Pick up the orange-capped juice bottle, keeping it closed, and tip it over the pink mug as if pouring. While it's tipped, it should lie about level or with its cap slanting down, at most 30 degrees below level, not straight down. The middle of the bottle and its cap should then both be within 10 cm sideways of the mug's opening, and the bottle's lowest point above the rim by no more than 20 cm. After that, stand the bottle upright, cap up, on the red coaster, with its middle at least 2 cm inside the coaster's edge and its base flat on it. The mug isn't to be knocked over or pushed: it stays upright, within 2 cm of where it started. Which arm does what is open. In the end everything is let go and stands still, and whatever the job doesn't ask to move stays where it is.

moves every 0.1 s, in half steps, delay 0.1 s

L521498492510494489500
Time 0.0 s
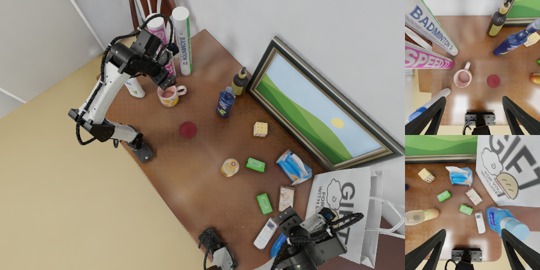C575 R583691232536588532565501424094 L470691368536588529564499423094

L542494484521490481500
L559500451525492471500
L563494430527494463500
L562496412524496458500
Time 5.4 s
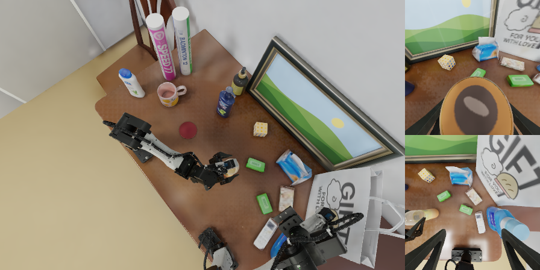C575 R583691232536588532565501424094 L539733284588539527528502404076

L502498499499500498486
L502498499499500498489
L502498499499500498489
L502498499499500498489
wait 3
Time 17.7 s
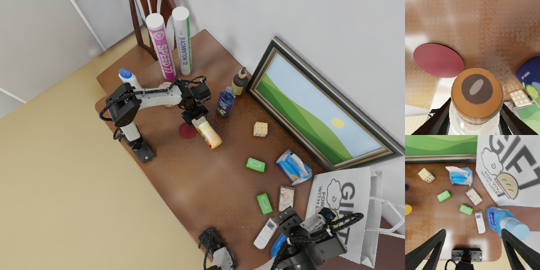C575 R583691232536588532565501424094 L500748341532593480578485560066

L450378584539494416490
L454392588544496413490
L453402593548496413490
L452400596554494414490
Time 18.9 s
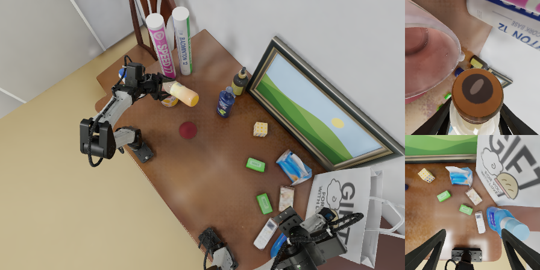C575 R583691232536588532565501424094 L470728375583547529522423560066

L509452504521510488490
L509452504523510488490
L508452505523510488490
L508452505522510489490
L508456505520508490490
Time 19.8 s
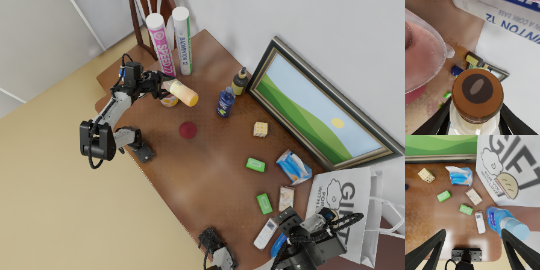C575 R583691232536588532565501424094 L471724375587540529521417553066

L499492505
L500494504
hold
hold
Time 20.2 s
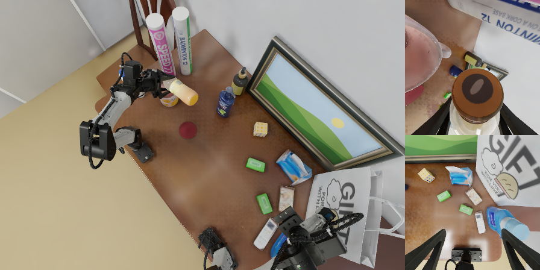C575 R583691232536588532565501424094 L471722376587539529520416551066

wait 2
L500504500
L500504500
L498504492509494518490
L494502485520488534490
L500488472542494543490
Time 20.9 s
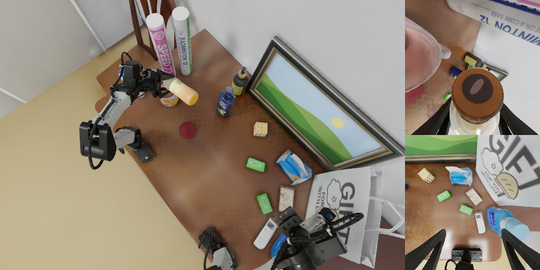C575 R583691232536588532565501424094 L471722376586541531522416549065

L504478467555500546490
L505480469565506547490
L504482472570508547490
L504486475574510547490
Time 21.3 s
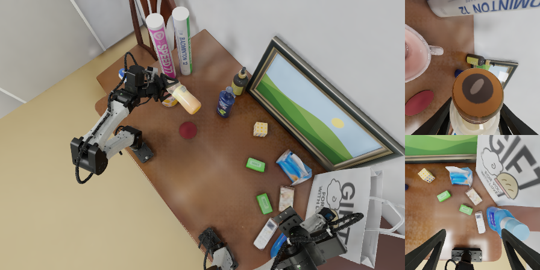C575 R583691232536588532565501424094 L475716368580545538540411521065

L504484479578510544490
L505488481579512543490
L503492482580512541490
L503500482580514541490
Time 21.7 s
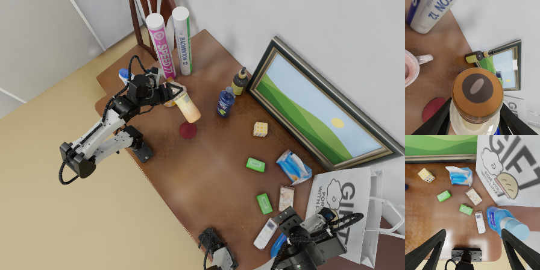C575 R583691232536588532565501424094 L479711359579543544555419481065

L503508482577514540490
L508518482577514540490
L510518482579516539490
L512516481579516535490
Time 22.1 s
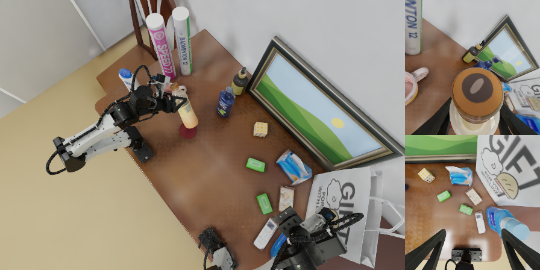C575 R583691232536588532565501424094 L483710350580540544559442444065

L515508482582516528490
L519510477579518523490
L521516473574520519490
L519528477561514513490
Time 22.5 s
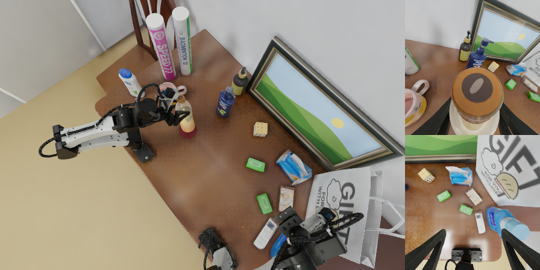C575 R583691232536588532565501424094 L487713341583539540551475418065

L517540478547510505490
L510550489531504500490
L504554500520498498490
L500542512514492496490
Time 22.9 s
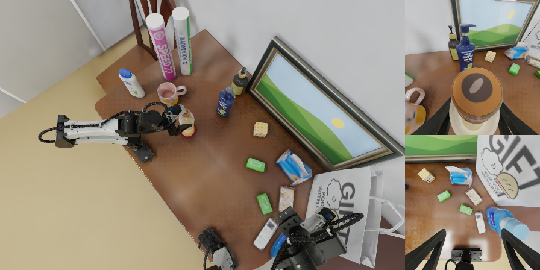C575 R583691232536588532565501424094 L489722333586539534539495408065

L499530517511490496490
L499514517510490494490
L499508517509490492490
L499504517508490493490
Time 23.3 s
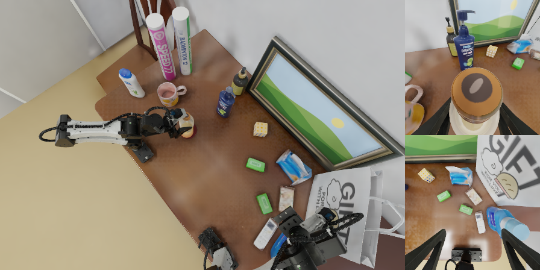C575 R583691232536588532565501424094 L489728333585541534538498408065

L499502517508490493490
L500500519508488493490
L499500517508490493490
L500500519508488493490
L499500517508490493490
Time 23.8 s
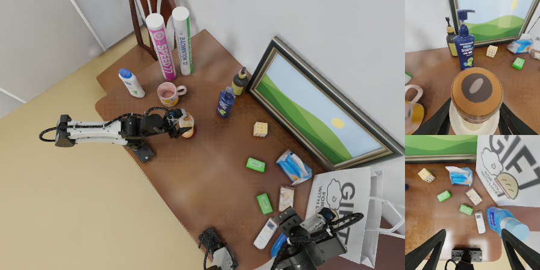C575 R583691232536588532565501424094 L489729333585540535539498408065

L498498515506490494490
L500494512506494494490
L501490506504496495490
L502494503
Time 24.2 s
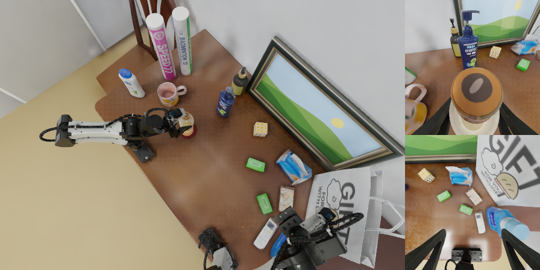C575 R583691232536588532565501424094 L488729335584538539542500409065

hold
hold
L499504498
L499504498
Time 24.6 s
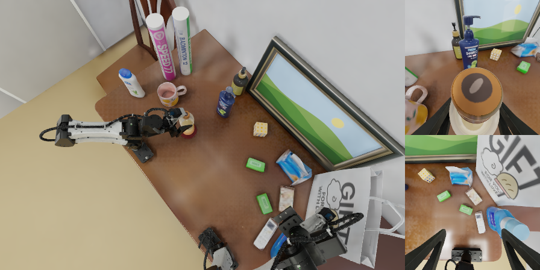C575 R583691232536588532565501424094 L489728335584536540543500410065

L499504498
L499504498
L499504498
L499504498
L499504498
L499504498
L498504501
L498504501
L498504501
L499504498
L499504498
L501512497500500500490
L502518499499500498490
L500520500
L503508501499500494490
L504502500
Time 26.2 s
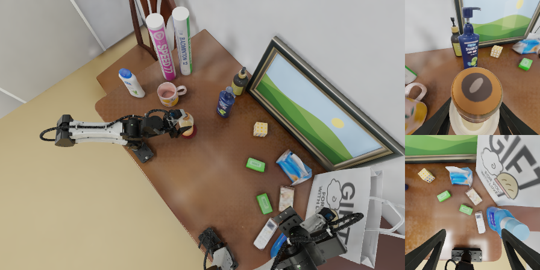C575 R583691232536588532565501424094 L488731335584537540543501410065

L504500500
L504500500498500497525
L504500500498500497525
L503502498499500498517
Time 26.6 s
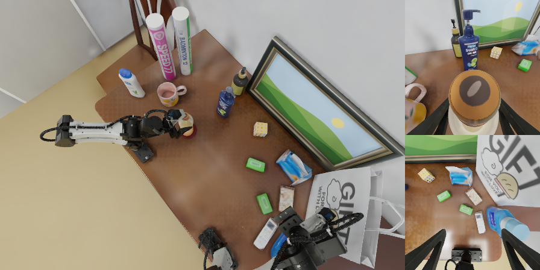C575 R583691232536588532565501424094 L488731335585535540542500409081

L502506499
L502508499
L500510500
L482514501499496510505
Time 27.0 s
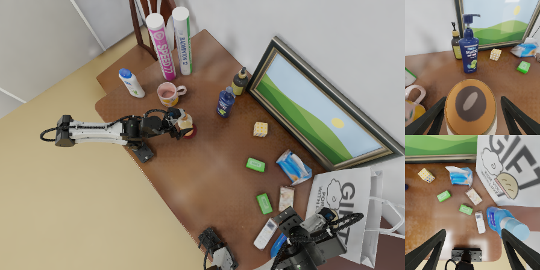C575 R583691232536588532565501424094 L488730335585534540542499409089

L463518504499490517505
L445506502500486516500
L436490501499484514500
L428470501500484507500
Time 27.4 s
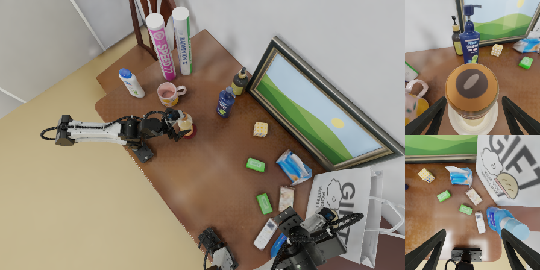C575 R583691232536588532565501424094 L485732334583538541544501410093

L422458502502482503500
L423468499500484504500
L421476500501484506500
L430482504504486507500
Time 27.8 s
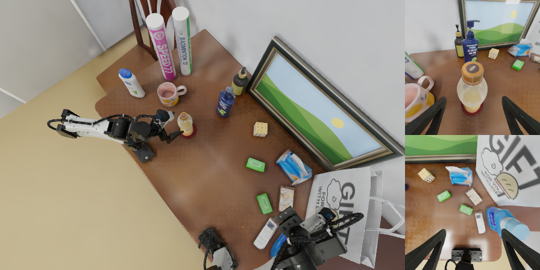C575 R583691232536588532565501424094 L477725329585534540544498410093

L439482506506488506500
L456484508507490503500
L468482505503496501500
L479486515505492501500
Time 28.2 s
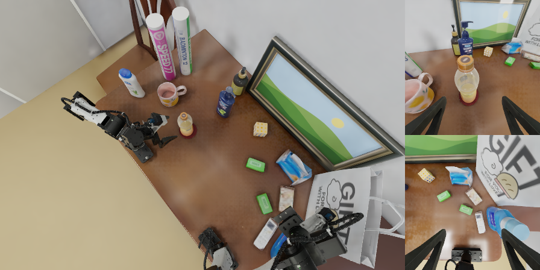C575 R583691232536588532565501424094 L472722324587535535538497408093

L481490523507490503500
L484490524507490503500
L486490520507492503500
L486490520507492503500
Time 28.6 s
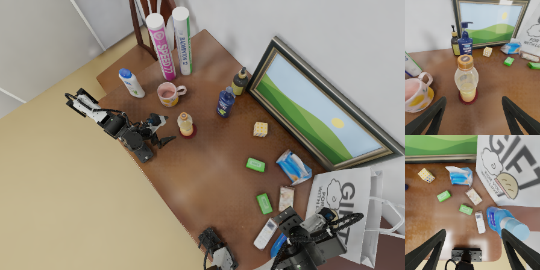C575 R583691232536588532565501424094 L471722324587535535539496408093

L485490518507492503500
L489492516505494504500
L493498511505496504500
L496504505
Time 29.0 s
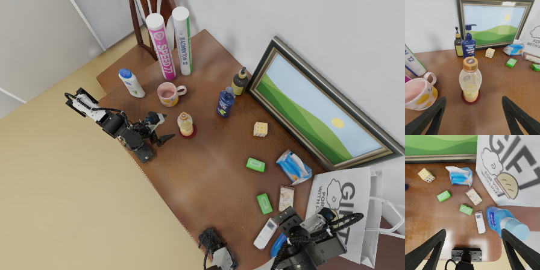C575 R583691232536588532565501424094 L470720326586534538542497409093

L498504501
hold
hold
hold
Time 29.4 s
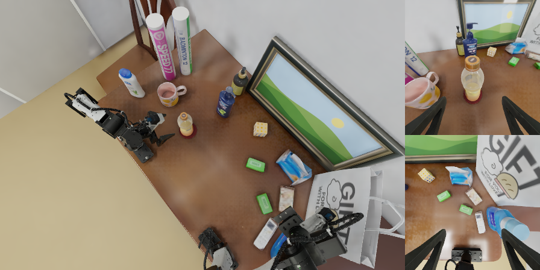C575 R583691232536588532565501424094 L469721326585535540542500409093

hold
hold
hold
hold
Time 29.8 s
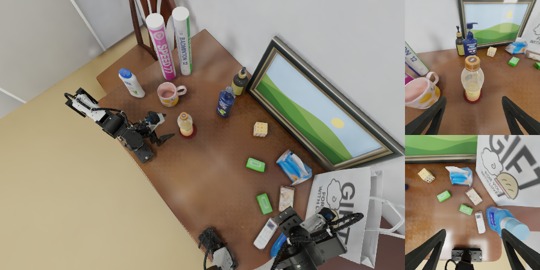C575 R583691232536588532565501424094 L469721326585535540542500409093

hold
hold
hold
hold
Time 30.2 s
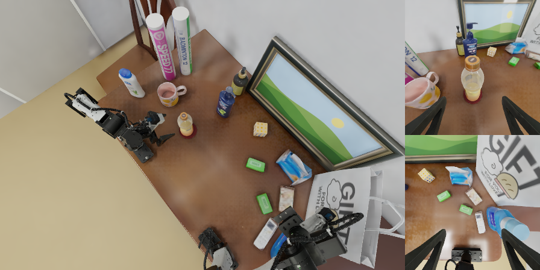C575 R583691232536588532565501424094 L469721326585535540542500409093

hold
hold
hold
hold
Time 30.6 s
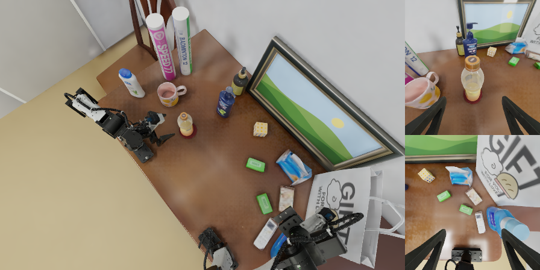C575 R583691232536588532565501424094 L469721326585535540542500409093

done
